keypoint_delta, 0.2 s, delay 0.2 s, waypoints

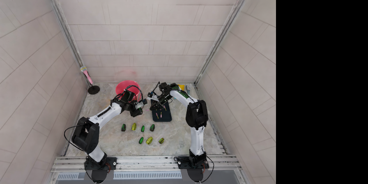R 108 751 465, -71 64 -29, 2 -39 -92, 5. L 17 747 452, 59 76 27, -28 -12 95, 61. Camera 892, 0 76 65, 100 0 0

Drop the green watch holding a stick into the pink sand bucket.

R493498503492487493494492503 L501499502503501489497499510
